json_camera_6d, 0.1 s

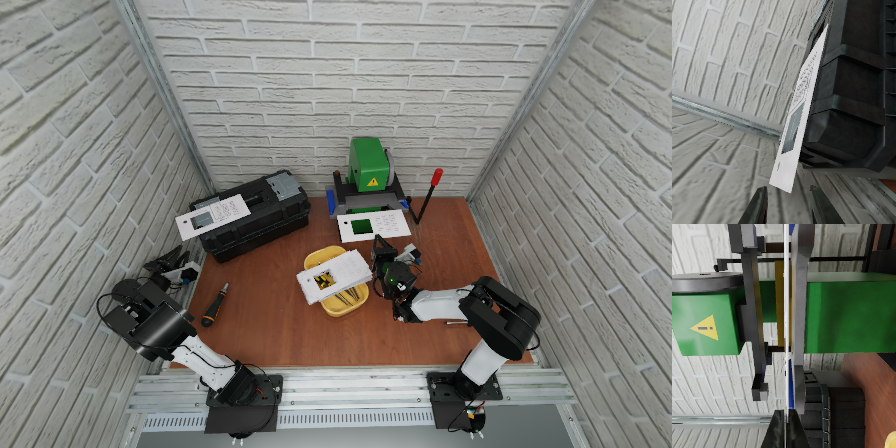R 132 45 860, -14 -78 61, -3 62 79, 2. L -464 84 820, 27 -77 58, 34 64 69, 27. Camera 900, 3 -62 -79
{"right": {"position": [0.132, 0.045, 0.860], "rotation": [0.990, -0.088, 0.112, -0.034, 0.617, 0.786], "gripper": 0.002}, "left": {"position": [-0.464, 0.084, 0.820], "rotation": [0.903, -0.012, -0.429, 0.337, 0.638, 0.692], "gripper": 0.027}}

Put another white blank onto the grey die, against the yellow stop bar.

{"right": {"position": [0.132, 0.045, 0.860], "rotation": [0.990, -0.088, 0.112, -0.034, 0.618, 0.786], "gripper": 0.000}, "left": {"position": [-0.473, 0.091, 0.833], "rotation": [0.874, -0.114, -0.472, 0.429, 0.637, 0.641], "gripper": 0.026}}
